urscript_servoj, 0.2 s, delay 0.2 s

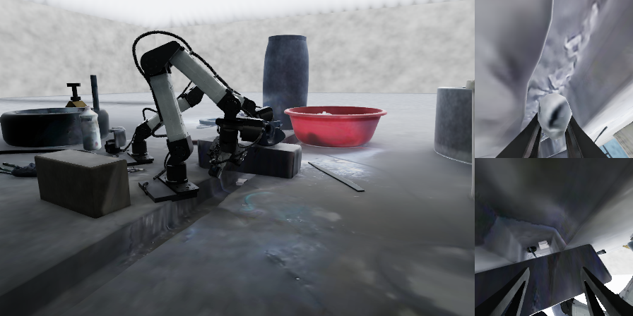R joints -32 76 33 -55 -38 107, 182 -222 123, 24 57 -79, -66 69 30, 73. L joints -17 147 123 -50 14 -73, 522 30 63, 19 -31 -93, 78 -53 33, 30. Camera -331 -1163 394, 50 84 -23, 86 -51 -1
servoj([-0.5618, 1.3213, 0.5798, -0.9522, -0.6580, 1.8690]) # right
rq_move(58) # right
servoj([-0.2938, 2.5710, 2.1545, -0.8683, 0.2422, -1.2736]) # left
rq_move(174) # left

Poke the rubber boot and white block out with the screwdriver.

rq_move(55) # right
servoj([-0.2871, 2.5646, 2.1836, -0.8774, 0.1708, -1.2729]) # left
rq_move(255) # left
